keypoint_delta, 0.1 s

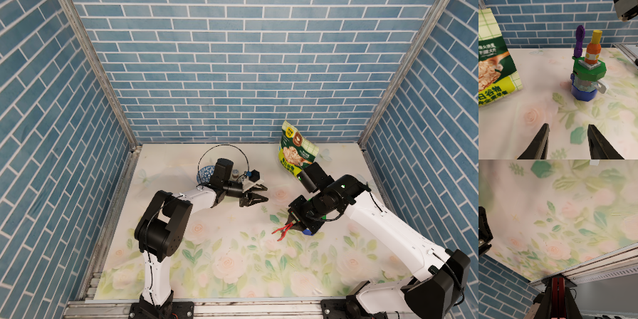R 165 713 324, -42 91 2, 61 30 -73, 12. L 101 776 470, 96 27 0, 0 -2 -100, 41. Camera 916, 1 77 63, 100 -1 0

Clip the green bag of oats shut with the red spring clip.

R530448532479478535476487560 L500500500500500505500500496
